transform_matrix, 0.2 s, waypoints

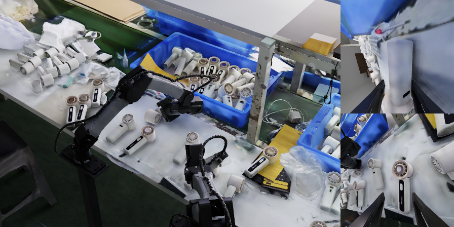R 196 -162 90, 70 28 -65, -15 -84 -53, 57. L 419 222 35, 19 77 -60, -5 -61 -79, 52. Camera -778 -762 1313, 61 47 -64, 61 -79 0
right matrix: 0.695 -0.153 0.702 0.196 -0.470 -0.836 0.283 -0.162 0.544 -0.527 -0.653 0.090; gripper: 0.057
left matrix: 0.980 -0.049 0.194 0.419 -0.183 -0.607 0.773 0.222 0.080 -0.793 -0.604 0.035; gripper: 0.052

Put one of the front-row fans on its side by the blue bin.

right matrix: 0.694 -0.153 0.703 0.196 -0.471 -0.836 0.282 -0.162 0.545 -0.527 -0.652 0.090
left matrix: 0.980 -0.044 0.195 0.419 -0.181 -0.611 0.771 0.205 0.085 -0.791 -0.606 0.050; gripper: 0.053
